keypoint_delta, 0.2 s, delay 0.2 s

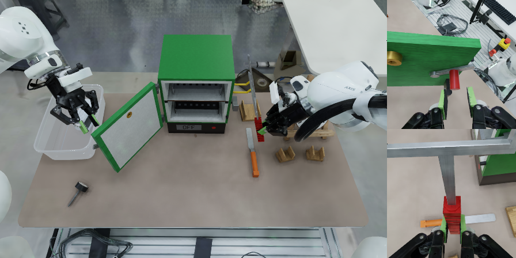R 230 709 474, -62 79 2, 11 6 99, 21. L -310 598 411, 47 66 -58, -57 -28 -77, 35. Camera 867, -1 83 56, 100 1 0

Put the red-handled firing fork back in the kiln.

R516507557467468523460463481 L500500500497499497502501504
